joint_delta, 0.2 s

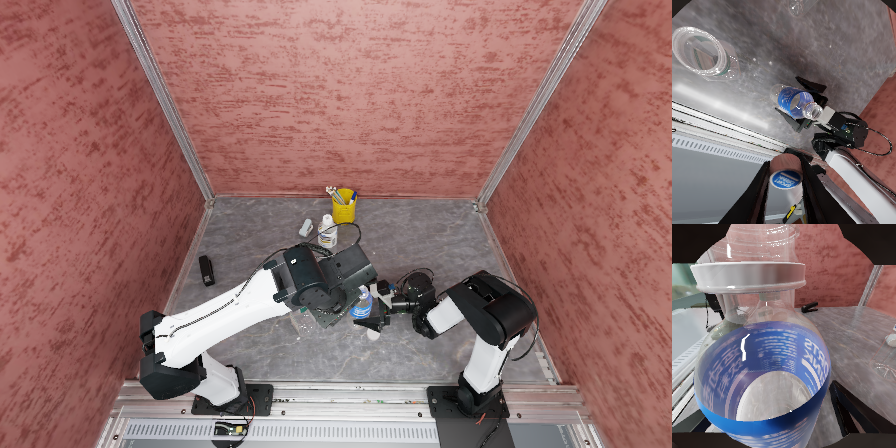R joints 27 106 22 70 -61 -11, 225 -20 95, 1 99 -14, 100 -1 -2, 90. L joints -64 86 100 -82 -7 -102, 147 26 271, 25 -27 -93, 56 -74 37, 29. Camera -118 51 875, 64 -1 -77, 1 -100 2

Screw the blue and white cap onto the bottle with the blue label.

R493555487592488515501 L500500500500500500471
